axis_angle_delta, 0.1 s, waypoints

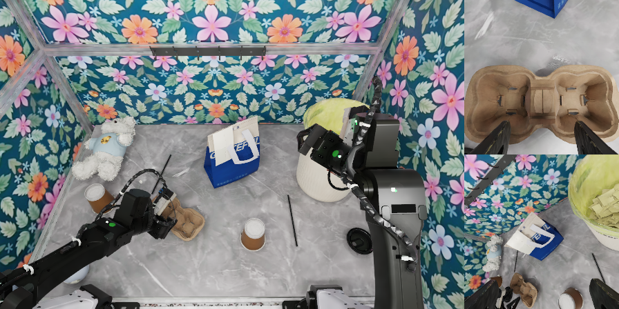R 293 -261 417, 81 23 -54, -13 -82 -55, 91. L 272 150 83, 53 -39 -76, -60 -80 0, 66. Camera -113 -57 895, 62 -1 -78, -1 -100 0

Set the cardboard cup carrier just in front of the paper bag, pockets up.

left position: 0.0 0.1 -0.3; rotation: 0.43 -0.29 0.85 0.4; gripper: 6.5
